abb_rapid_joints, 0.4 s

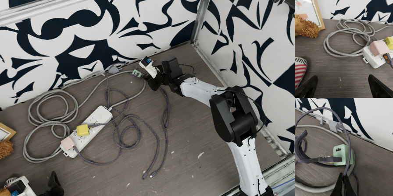R joints 2 138 100 1 -23 -16, 628 -220 38, 71 41 -57, 50 -87 -1, 4. L joints 4 91 21 45 9 -3, 386 307 64, 90 -9 -42, -6 -99 10, 95. Camera 164 -9 776, 43 -20 -88, -45 -89 -1
T_ROB_R: MoveAbsJ [2.0,138.5,99.9,1.1,-22.8,-15.8], vmax, fine, tool0;
T_ROB_R: g_MoveTo 3.9;
T_ROB_L: MoveAbsJ [3.7,91.5,21.4,45.4,8.6,-2.7], vmax, fine, tool0;
T_ROB_L: g_MoveTo 95.1;

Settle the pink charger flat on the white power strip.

T_ROB_R: MoveAbsJ [0.4,140.7,101.7,0.3,-23.4,-16.8], vmax, fine, tool0;
T_ROB_R: g_MoveTo 0.0;
T_ROB_L: g_MoveTo 95.2;
